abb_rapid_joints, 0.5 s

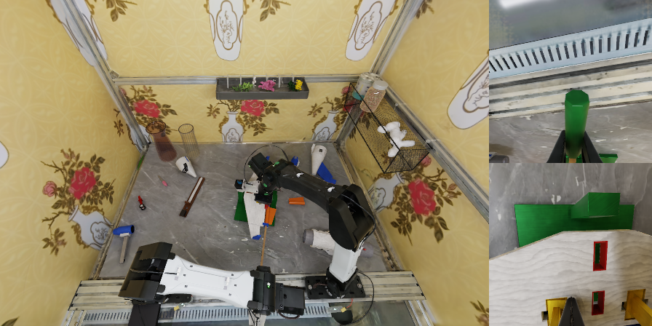R joints 38 106 84 -54 -3 -41, 315 -53 115, 16 19 -97, 97 -20 13, 0. L joints -98 104 79 -66 -8 92, -22 -26 103, 15 -2 -99, 18 98 0, 14. Camera -109 17 849, 64 -1 -77, -2 -100 0
T_ROB_R: MoveAbsJ [37.6,106.4,84.5,-54.5,-2.9,-41.3], vmax, fine, tool0;
T_ROB_R: g_MoveTo 0.0;
T_ROB_L: MoveAbsJ [-98.0,103.5,79.1,-65.7,-7.8,92.3], vmax, fine, tool0;
T_ROB_L: g_MoveTo 14.4;

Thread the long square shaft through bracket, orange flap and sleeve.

T_ROB_R: MoveAbsJ [37.7,107.5,83.4,-55.4,-2.8,-41.3], vmax, fine, tool0;
T_ROB_L: MoveAbsJ [-97.2,103.7,78.9,-64.8,-9.3,93.7], vmax, fine, tool0;
T_ROB_L: g_MoveTo 13.1;
